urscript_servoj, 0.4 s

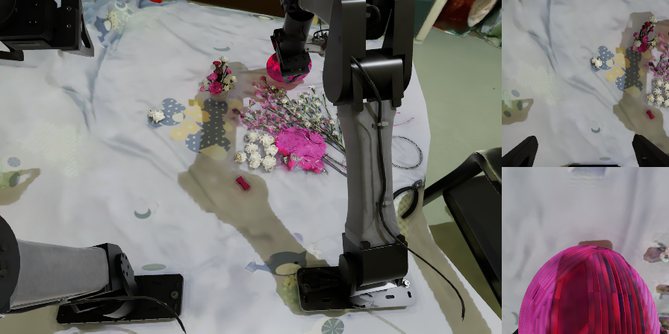R joints 8 138 122 -57 3 87, 530 -135 48, 27 0 -96, -95 -18 -26, 69. L joints 13 77 98 -85 7 10, 272 243 305, 44 -2 -90, 1 -100 3, 92. Camera -80 -2 562, 52 -4 -85, -5 -100 2
servoj([0.1344, 2.4152, 2.1261, -1.0028, 0.0486, 1.5130]) # right
rq_move(65) # right
servoj([0.2218, 1.3371, 1.7038, -1.4808, 0.1261, 0.1750]) # left
rq_move(0) # left

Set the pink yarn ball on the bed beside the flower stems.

servoj([0.1265, 2.4256, 2.0977, -0.9750, 0.0754, 1.5159]) # right
rq_move(79) # right
